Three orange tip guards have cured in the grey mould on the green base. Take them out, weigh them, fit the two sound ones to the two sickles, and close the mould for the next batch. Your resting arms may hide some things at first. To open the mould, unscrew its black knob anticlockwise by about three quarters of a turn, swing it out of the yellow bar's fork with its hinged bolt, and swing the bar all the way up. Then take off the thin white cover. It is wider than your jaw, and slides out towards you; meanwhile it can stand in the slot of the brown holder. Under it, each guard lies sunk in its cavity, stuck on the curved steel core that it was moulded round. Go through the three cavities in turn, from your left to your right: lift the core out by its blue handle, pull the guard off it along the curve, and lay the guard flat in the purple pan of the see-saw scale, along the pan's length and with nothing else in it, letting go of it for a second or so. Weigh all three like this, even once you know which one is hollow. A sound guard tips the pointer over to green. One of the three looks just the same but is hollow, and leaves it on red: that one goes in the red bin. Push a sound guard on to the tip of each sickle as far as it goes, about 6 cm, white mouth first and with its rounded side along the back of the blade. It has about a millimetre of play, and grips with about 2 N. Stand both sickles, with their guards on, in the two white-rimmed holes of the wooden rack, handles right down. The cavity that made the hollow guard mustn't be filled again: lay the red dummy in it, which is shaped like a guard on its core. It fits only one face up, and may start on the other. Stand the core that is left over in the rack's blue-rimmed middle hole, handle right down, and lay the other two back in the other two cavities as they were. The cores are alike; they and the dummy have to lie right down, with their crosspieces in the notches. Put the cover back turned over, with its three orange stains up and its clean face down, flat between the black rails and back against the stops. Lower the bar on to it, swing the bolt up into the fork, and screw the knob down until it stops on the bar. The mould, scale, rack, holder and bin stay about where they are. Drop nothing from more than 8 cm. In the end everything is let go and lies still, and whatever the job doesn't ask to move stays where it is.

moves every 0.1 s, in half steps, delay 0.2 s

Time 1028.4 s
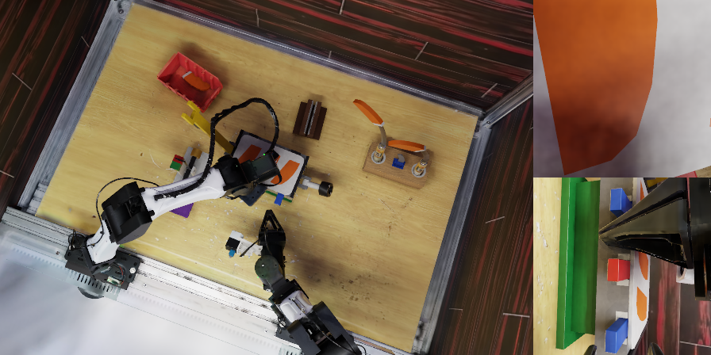C578 R495841301494528596507404528031 L482850319511599509572498431000

L507488510505498496500
L499482487505498496500
L489476466505500496500
L484448459505500496500
L478430451
L471418456496502502500
L466412463495504504500
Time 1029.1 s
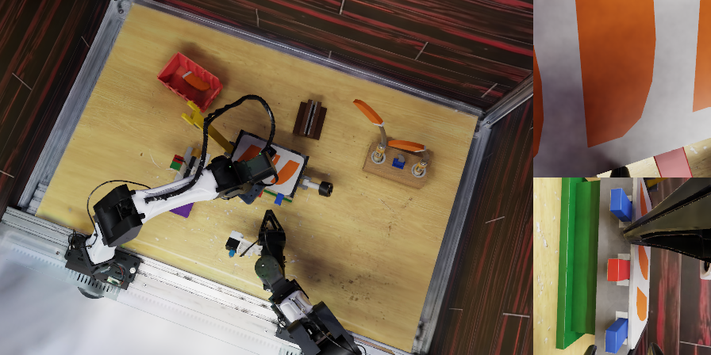C578 R495841301494528596507404528031 L483842321518597516574498432000

L454408477499504503500
L449406486503504501500
L447408494504506500500
L448410502507506501500
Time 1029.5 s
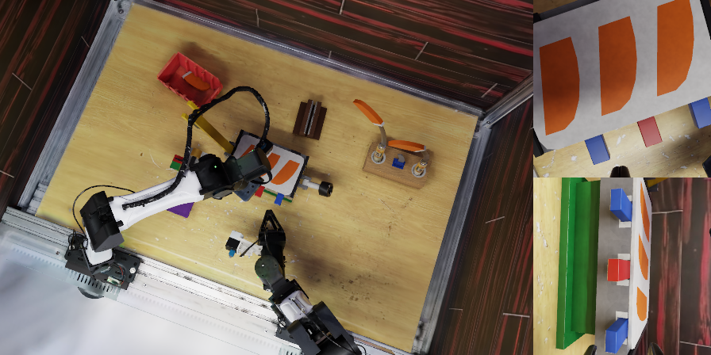C578 R495841301494528596507404528031 L483825322526594523574496433000

L458450490499506507500
L469492475492508512500
L474528461486510517500
L476540458485510520500
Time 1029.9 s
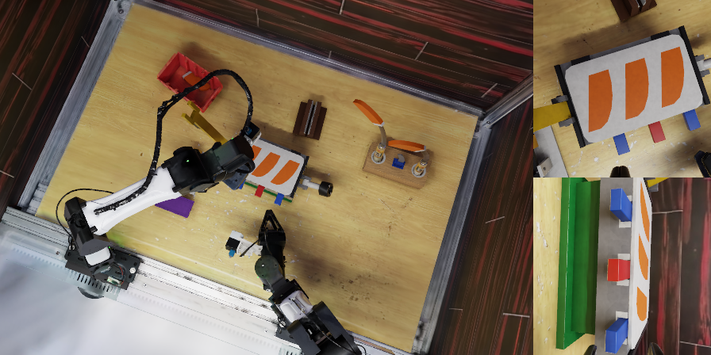C578 R495841301494528596507404528031 L479807327533588533575496434000

L479538459484510518500
L482538460484510518500
L483536464485508516500
L489530470487506510500
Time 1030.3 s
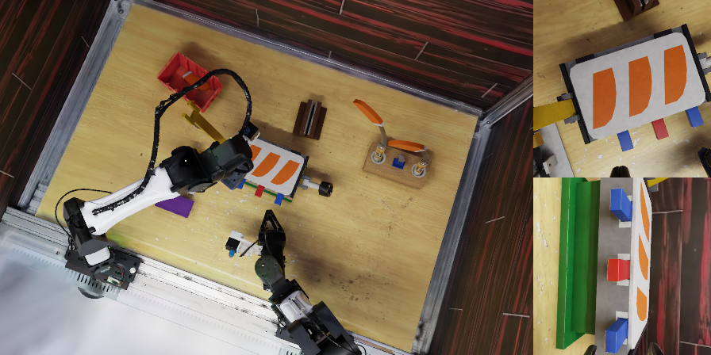C578 R495841301494528596507404528031 L477807327532589533575498434000

L495522476490504507500
L501510484495504502500
L506502493
L504500500
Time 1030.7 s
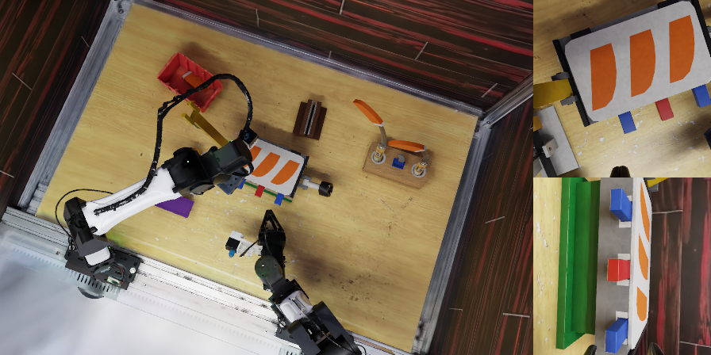C578 R495841301494528596507404528031 L475810324527592527573499432000

L503500503
L503500503
L503500503
L503500503
L503500503
L503500503
L503500503
L503500503
L503500503
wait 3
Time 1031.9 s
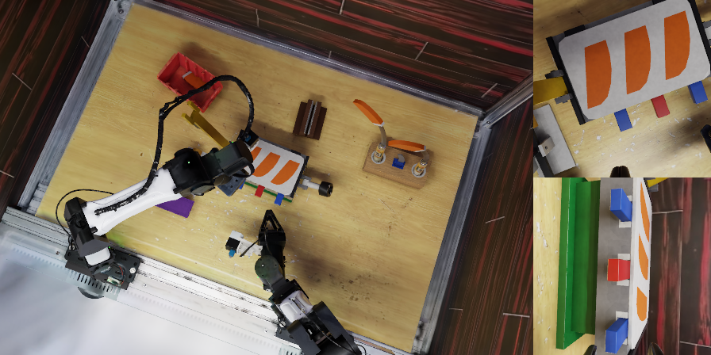C578 R495841301494528596507404528031 L475811323527593526573498432000

hold
R483474525496490526500 L454492501501494502500
R463448550494480553500 L406486501502488504500
R445418573491470577537 L363480499502482505518
R428404579490462588537 L341460504505478502518
R419412572482454590526 L338456506507476501540
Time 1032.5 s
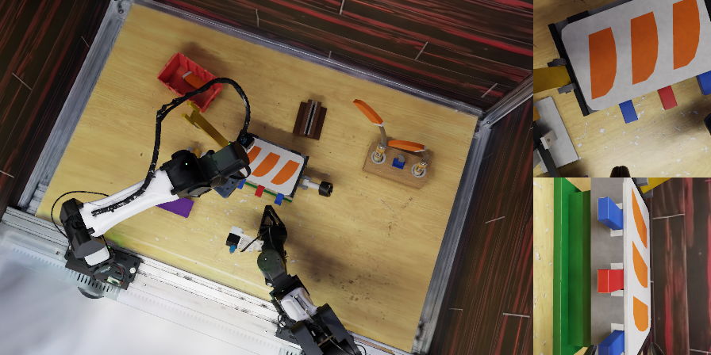C578 R494837306488528595518406530039 L470813322524594525574499433002

R414420566474450589507 L339470503506476504533
R413426564467446586500 L340486501504476505520
R413426564462444585500 L341492502502474504500
R415420565457442583500 L341492504501476502500
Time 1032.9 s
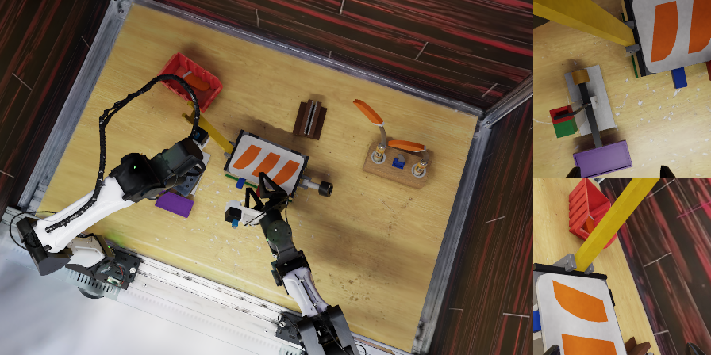C578 R485821321461520590549422538072 L446806323523592532582499442047

R417416564453440581500 L344490505502478499500
R419412563448436574500 L351494500500484500500
R423412562445434567500 L355496496498488501500
R424414561439432559500 L362498492495492502500
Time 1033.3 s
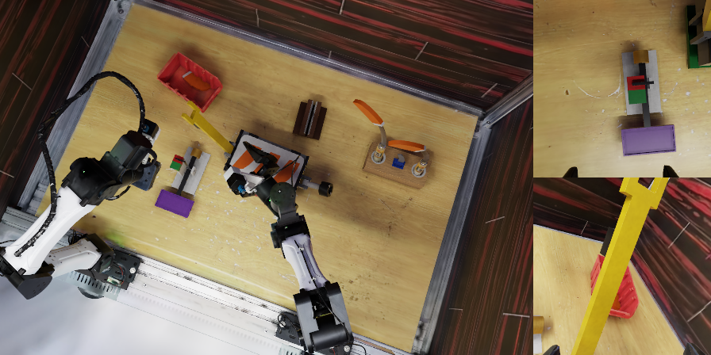C578 R474807336434511574562452562072 L421803327518591539591501458049

R428418559436432551500 L365498489495496502500
R451452531448448535500 L417502481494504501500
R474486501460468518500 L468504477496512500500
R493512484470482507500 L509504476497518497500
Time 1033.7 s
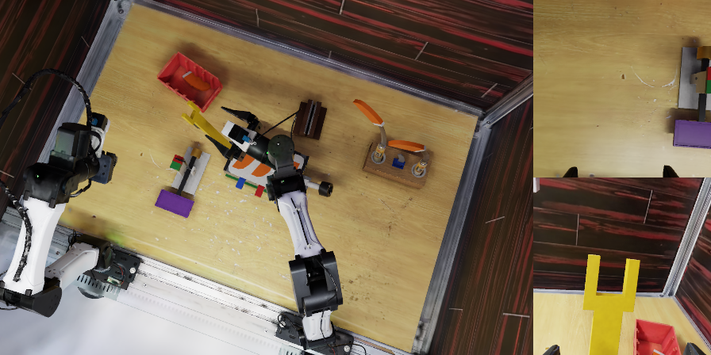C578 R462791350413500549548484586072 L396801330510591541596502472049

R499510489482490504500 L511504480496512495500
R502506495488496503500 L510504482498508495500
R504504498492498502500 L508504483498506495500
R503504501 L505502487
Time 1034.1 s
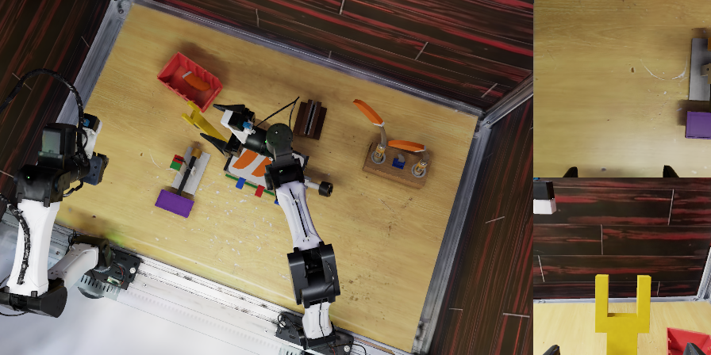C578 R459790349408501540539497592072 L393801329511591540595503468049

R503502503 L502502490
L500502496
hold
hold
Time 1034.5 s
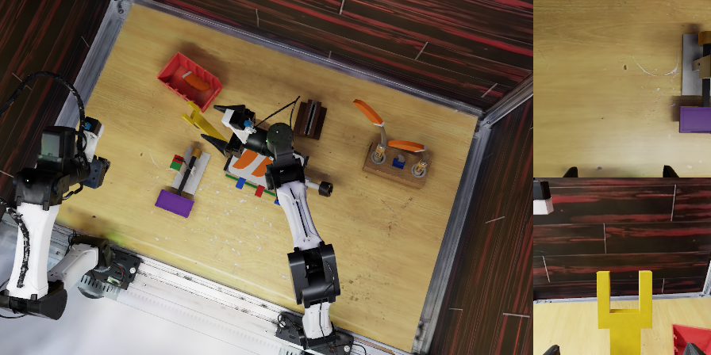C578 R460791348408502539539501592072 L394801327514591539594501465049

R499496503
R499496503
hold
hold
hold
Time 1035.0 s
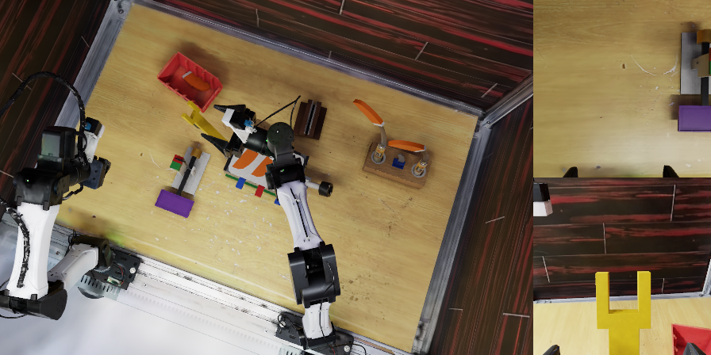C578 R460791349408502539539501592072 L394802326514591538594500465049

hold
R480502509
R464502517
R454502519
R455504512
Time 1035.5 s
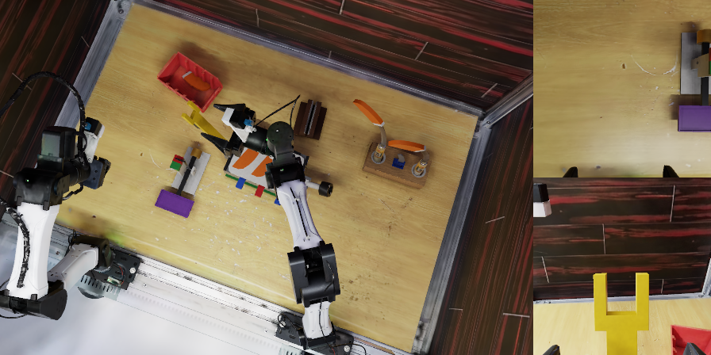C578 R460791350408502539539500592072 L394802326514591538594500465049

R459504508
R467502509
R471502509
R472504506
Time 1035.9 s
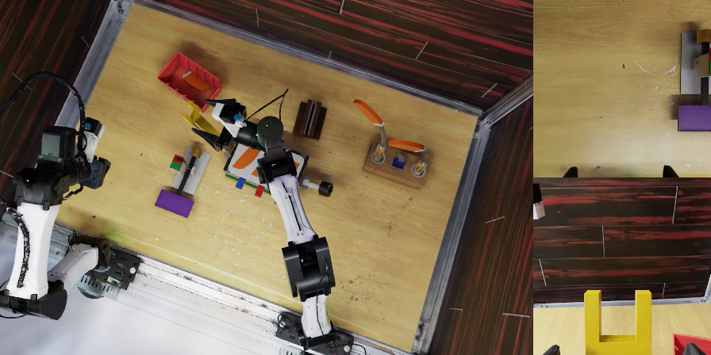C578 R454791352408501538538500592072 L394802326514591538594500465049

R474504505
R474504505
R474502505
R477504502
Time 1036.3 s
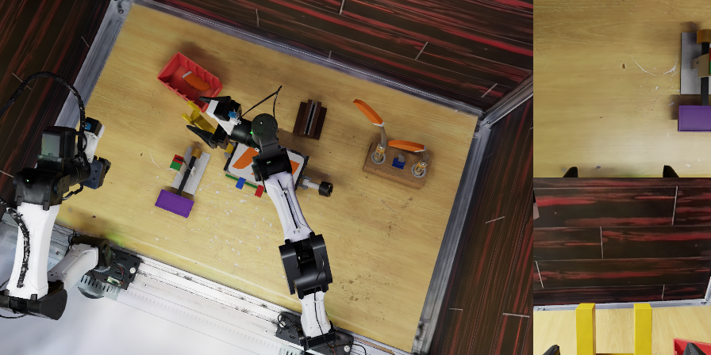C578 R451791354408502539539500592072 L394802326514591538594500465049

R482504499
R488504497
R490502498
R490502498
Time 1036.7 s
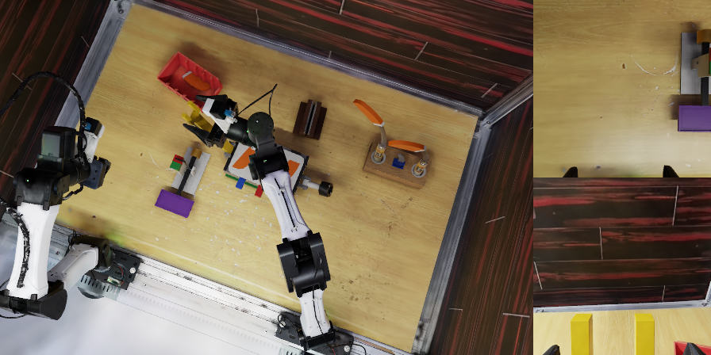C578 R449791355408502539539500592072 L394802326514591538594500465049

R490502498
R492502497
hold
hold
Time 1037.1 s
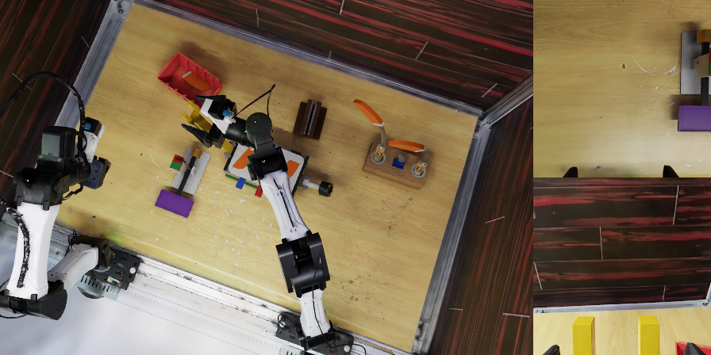C578 R448791354408502539539500592072 L394802326514591538594500465049

hold
R501500502500500500495
R500500500500500500495
R500500500500500500492
R500500500500500500492
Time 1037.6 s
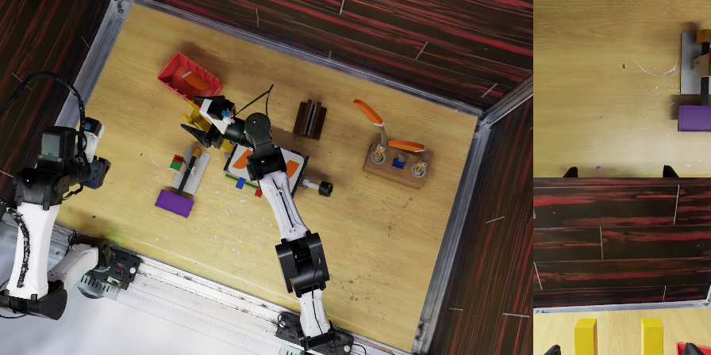C578 R448791354408502539539500592070 L394802326514591538594500465049

R502500499500500500492
R502500499500500500492
R500500500500500500492
R500500500500500500492
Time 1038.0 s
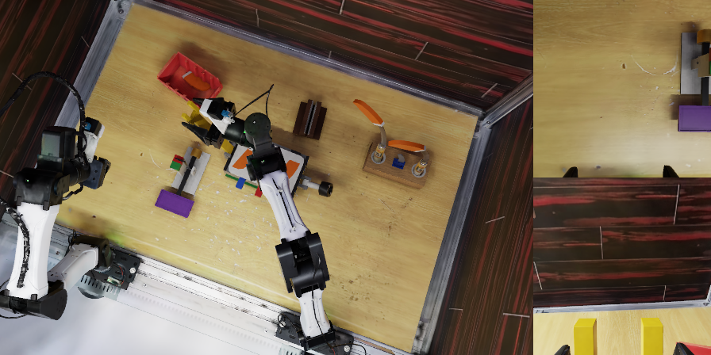C578 R448791354408502539539500592059 L394802326514591538594500465049

R500500500500500500492
R500500500500500500492
R502500499500500500492
R500500500500500500492
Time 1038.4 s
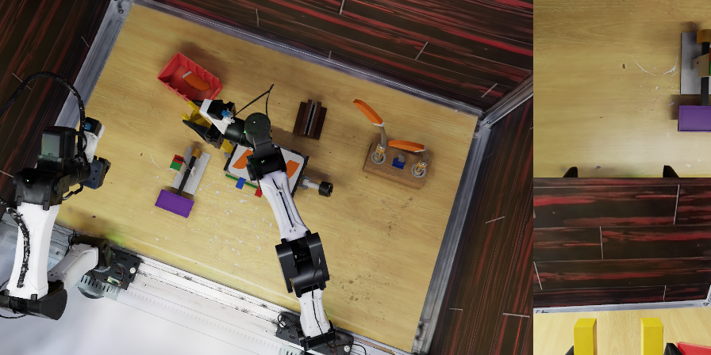C578 R448791354408502539539500592048 L394802326514591538594500465049

R503500501500500500492
R503500503500502500494
R503500503500502500495
R503500503500502500495
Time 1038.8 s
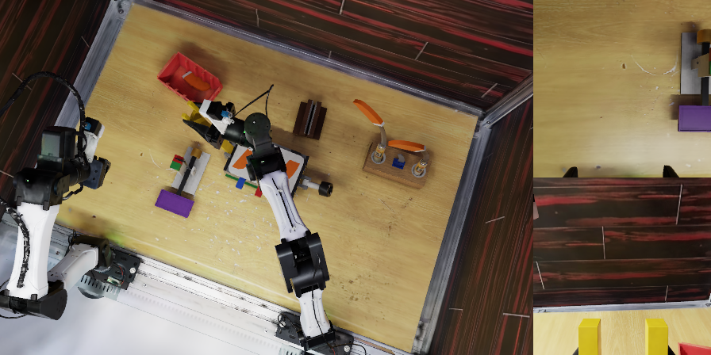C578 R447791354408502538538500592042 L394802326514591538594500465049

R530492493498502490506
R555486481494502483500
R573480467488500475500
R595480459487500471500
R606484454485500467500
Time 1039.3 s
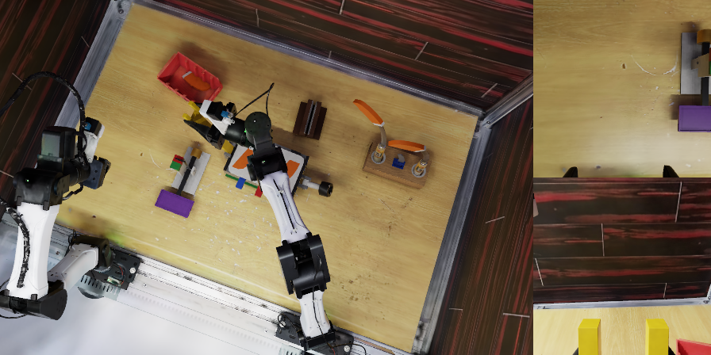C578 R449791353408506539539499592042 L394802326514591538594500465049

R604488453486500469500
R604498453485500467500
R606504452485500467500
R607510451485500467500
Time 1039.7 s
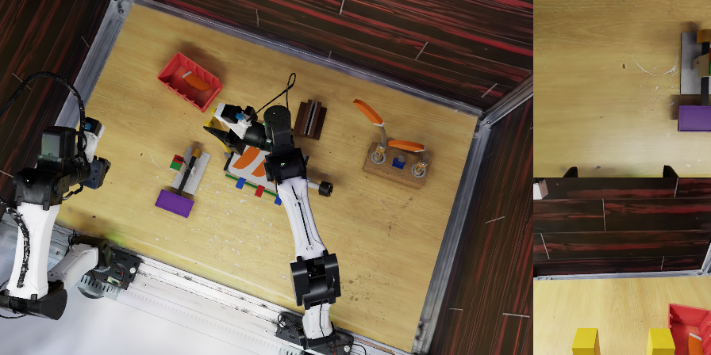C578 R462788348410521537538500592042 L394802326514591538594500465049

R610518452485502467500
R610524452485502467500
R608528453486504469500
R606536454485506467500
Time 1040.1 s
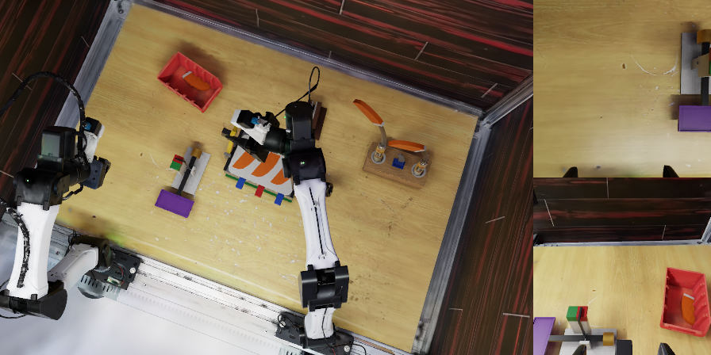C578 R474789342413536534536499593042 L394802326514591538594500465049

R605544455483506468500
R601546456482506466500
R599554457482506466500
R596560460482506466500
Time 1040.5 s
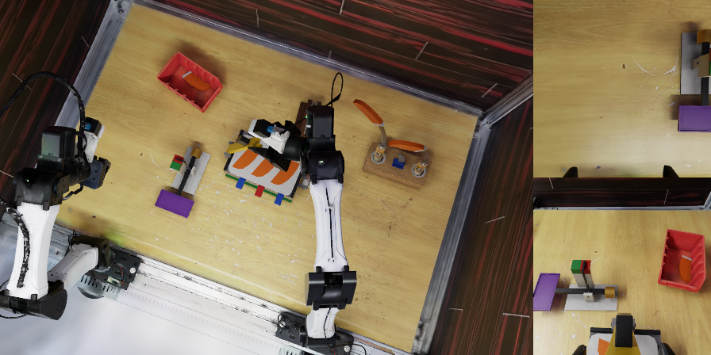C578 R487795337419550532536498593042 L394802327514591538594500465049

R591560463484506470500
R587566465482506471500
R585574465482506471500
R584578466482506471500
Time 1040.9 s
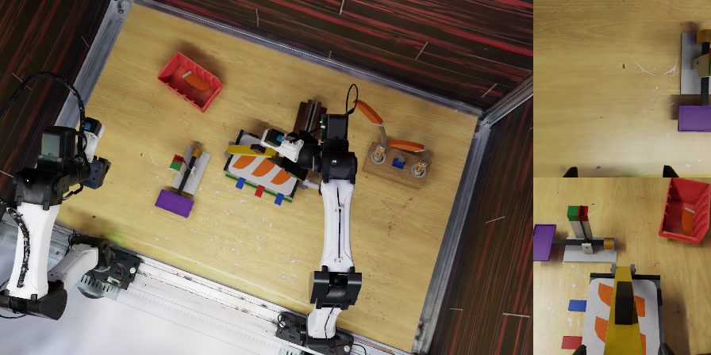C578 R498803332429565529536498593042 L394802327514591539594500465049

R580586468481506469500
R576588470482506466500
R572590469482506466500
R565594473484506465500
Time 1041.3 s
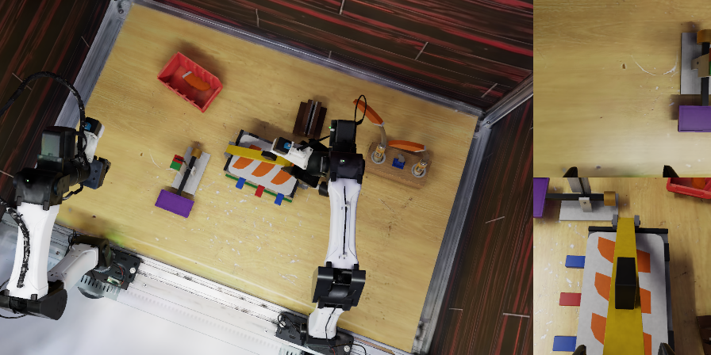C578 R507814329438575524536499593043 L394802327514591539594500465049

R559594475484506465500
R554588480487504466500
R545568484489502472500
R540562486490502474500
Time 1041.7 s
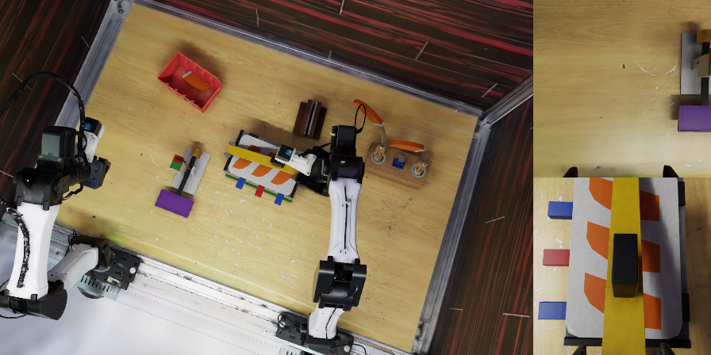C578 R513827326449584520537500593042 L394802327514591539594500465049

R537562485488502475500
R537566485488502475500
R537562485487502475500
R533554485488502479500
